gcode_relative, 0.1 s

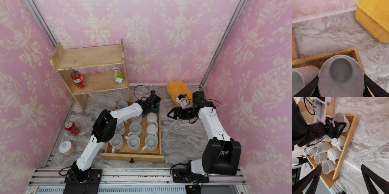R 301 -229 186, 29 61 -74, 28 -79 -54, 94. L 448 -96 86, 64 -17 -75, -26 -97 -1, 77. Camera -125 -55 890, 63 0 -77, 0 -100 -1

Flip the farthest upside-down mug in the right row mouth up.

T1 G91 G1 X0.0 Y0.0 Z0.0 A0.0 B0.0 C0.0 S94.8
T2 G91 G1 X1.0 Y0.9 Z3.7 A0.0 B0.0 C0.0 S94.8
